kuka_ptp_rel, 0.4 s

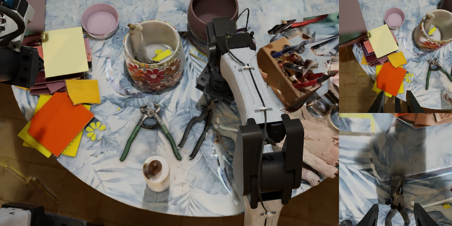R joints 19 129 107 -67 1 40, 415 -109 50, 1 -1 -100, -35 -94 1, 51. L joints 5 78 92 -75 4 5, 304 266 293, 50 -2 -87, -2 -100 1, 32. Camera 60 -55 870, 32 7 -94, 20 -98 0

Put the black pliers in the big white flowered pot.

R: PTP_REL {A1 0.02, A2 0.51, A3 -1.56, A4 2.18, A5 0.00, A6 -0.01}
R: GRIP(50.1)
